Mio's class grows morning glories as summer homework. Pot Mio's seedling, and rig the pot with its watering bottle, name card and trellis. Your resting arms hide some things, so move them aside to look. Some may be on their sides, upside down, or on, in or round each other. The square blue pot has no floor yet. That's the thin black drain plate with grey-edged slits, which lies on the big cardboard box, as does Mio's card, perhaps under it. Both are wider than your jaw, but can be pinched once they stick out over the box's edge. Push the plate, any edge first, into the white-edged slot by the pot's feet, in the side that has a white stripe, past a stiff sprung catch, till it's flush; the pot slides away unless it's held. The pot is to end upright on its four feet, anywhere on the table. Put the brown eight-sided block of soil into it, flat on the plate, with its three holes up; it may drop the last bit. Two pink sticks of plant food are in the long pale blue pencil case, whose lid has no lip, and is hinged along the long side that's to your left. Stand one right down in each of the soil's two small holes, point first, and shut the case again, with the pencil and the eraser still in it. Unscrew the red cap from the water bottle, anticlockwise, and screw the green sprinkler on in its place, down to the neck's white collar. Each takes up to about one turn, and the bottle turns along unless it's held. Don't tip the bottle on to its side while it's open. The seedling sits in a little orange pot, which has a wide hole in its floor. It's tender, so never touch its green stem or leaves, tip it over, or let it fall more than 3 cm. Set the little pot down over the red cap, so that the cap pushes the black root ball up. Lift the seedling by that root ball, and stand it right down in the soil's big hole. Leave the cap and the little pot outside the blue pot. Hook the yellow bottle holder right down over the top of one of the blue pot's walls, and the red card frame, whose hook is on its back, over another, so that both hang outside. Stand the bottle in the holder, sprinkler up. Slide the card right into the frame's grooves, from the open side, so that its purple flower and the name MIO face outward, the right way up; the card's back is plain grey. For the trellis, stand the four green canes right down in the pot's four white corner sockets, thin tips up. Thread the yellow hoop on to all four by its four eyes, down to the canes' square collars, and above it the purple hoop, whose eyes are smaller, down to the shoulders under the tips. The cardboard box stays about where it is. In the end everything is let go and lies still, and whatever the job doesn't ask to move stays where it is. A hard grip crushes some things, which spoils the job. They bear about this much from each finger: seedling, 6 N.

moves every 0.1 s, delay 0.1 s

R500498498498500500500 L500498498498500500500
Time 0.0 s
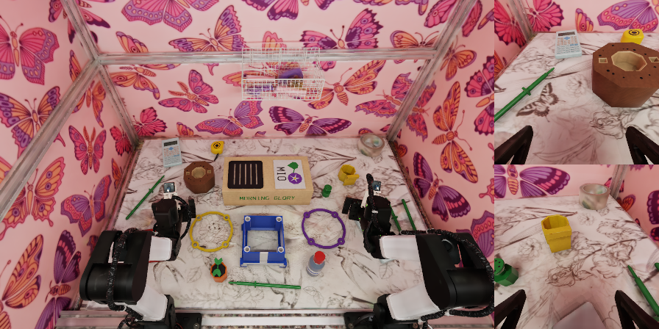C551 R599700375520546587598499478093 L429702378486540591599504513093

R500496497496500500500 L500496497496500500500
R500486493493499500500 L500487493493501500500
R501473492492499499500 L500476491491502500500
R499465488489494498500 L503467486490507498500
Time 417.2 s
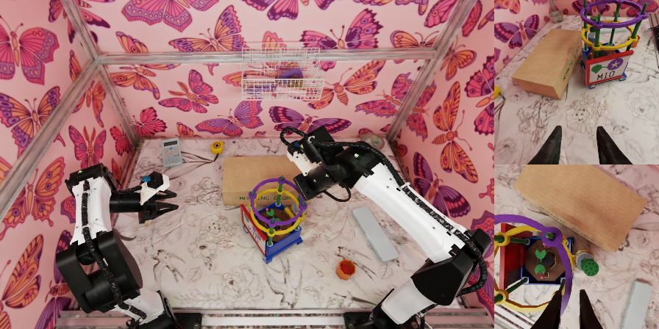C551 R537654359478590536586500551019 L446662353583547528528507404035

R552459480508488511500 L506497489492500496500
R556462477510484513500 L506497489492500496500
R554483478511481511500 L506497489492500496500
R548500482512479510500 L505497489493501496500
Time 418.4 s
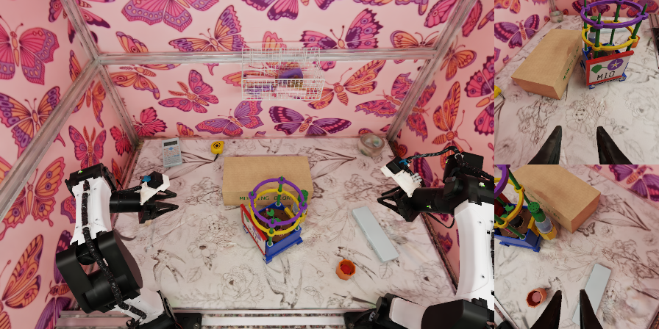C551 R589654349454574550575502566019 L446662353583547528529506404035

R494504499502494501500 L506497489492500496500
R494504499501495503500 L505497490492500496500
R494504499500496504500 L505497490492500496500
R493504498500497504500 L505497490492500496500
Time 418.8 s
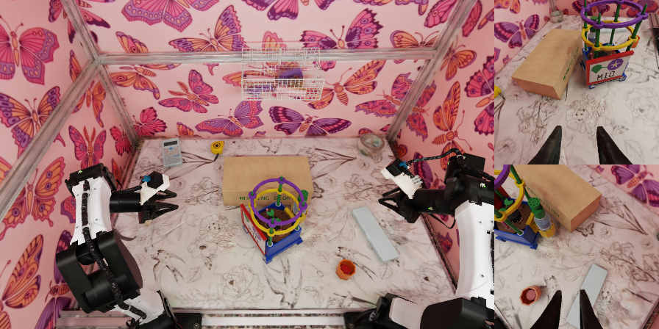C551 R589654349454574550572498569019 L446662353583547528529506404035

R493503498500497504500 L505497489492500496500
R493502498500498504500 L505497490492500496500
R494502498500498504500 L505497489492500496500
R495501498500499503500 L506497489492500496500
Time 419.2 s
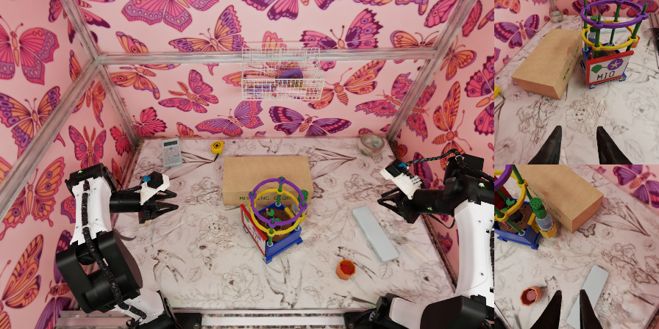C551 R589655349453573549571499570019 L446662353583547528529506404035

R497500499 L505497489492500496500
L506497490492500496500
L505497489492500496500
L505497490492500496500
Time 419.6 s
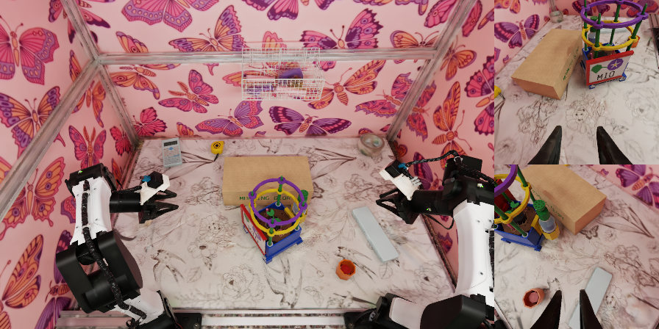C551 R588655348450572549571500571019 L446662353583547528529506404035

L505497489492500496500
L506497489492500496500
L506497489492500496500
L505497490492500496500
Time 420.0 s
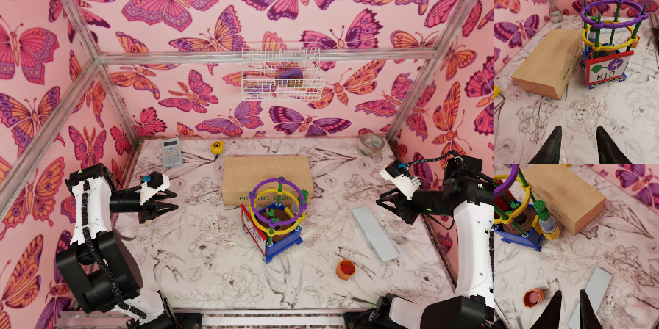C551 R588655348451572549571500571019 L446662353583547528529506404035

L505497490493500496500
L505497490493500496500
L506497489493501496500
L506497490492500496500
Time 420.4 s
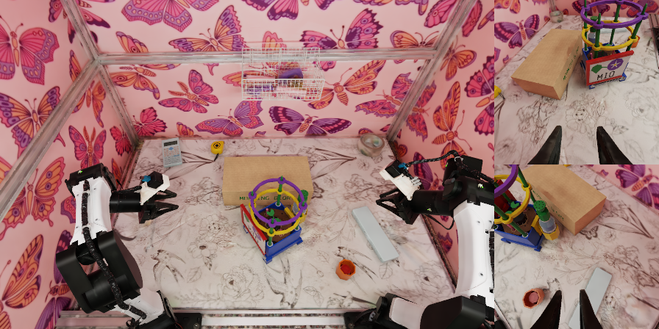C551 R588655348451572549571500571019 L446662353583547528529506404035

L506497489492500496500
L505497490492500496500
L505497490493500496500
L505497490493500496500
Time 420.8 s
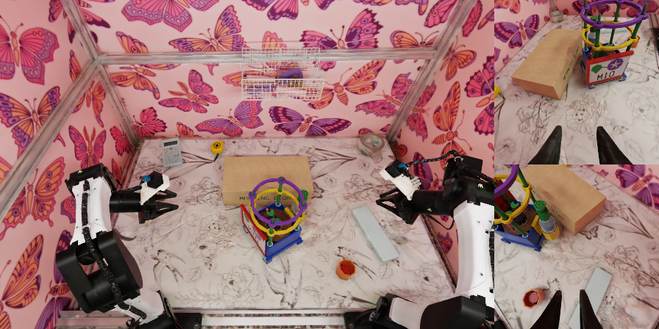C551 R588655348451572549571500571019 L446662353583547528529506404035

L505497490492500496500
L506497489492500496500
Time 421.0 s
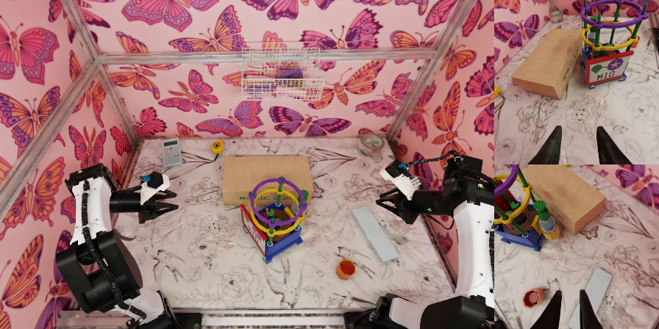C551 R588655348451572549571500571019 L446662353583547528529506404035

done
